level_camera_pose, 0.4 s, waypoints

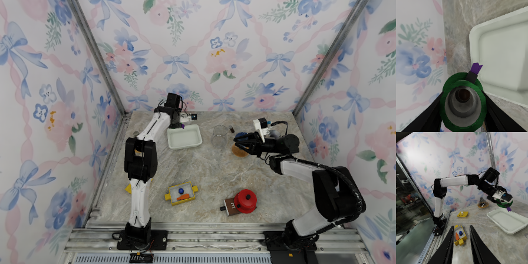R 166 595 428, -99 -10 5, 2 35 94, 28. L -112 738 682, 6 80 60, 5 60 -80, 58. Camera 879, 1 78 63, 100 -1 0
R542649357401490505502535594028 L472685420506580560505560420058

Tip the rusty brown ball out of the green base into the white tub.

R542649357401490505501535594027 L470684421504580560502560420018
